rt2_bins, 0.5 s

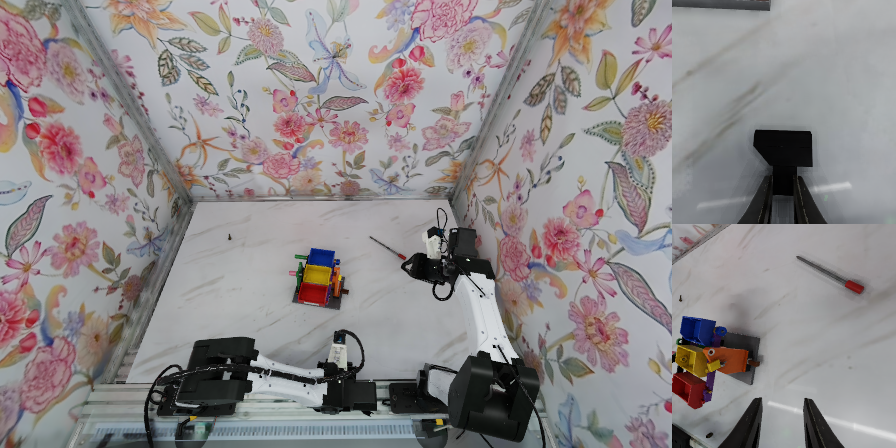R 300 -277 189, 50 43 -75, 0 -86 -50, 31. L 88 -68 18, 60 -8 -80, -13 -99 1, 17. Camera -120 -61 901, 64 0 -77, -1 -100 0

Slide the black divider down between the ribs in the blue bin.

0 128 128 128 128 128 128 170 144 120 196 121 154 152 255
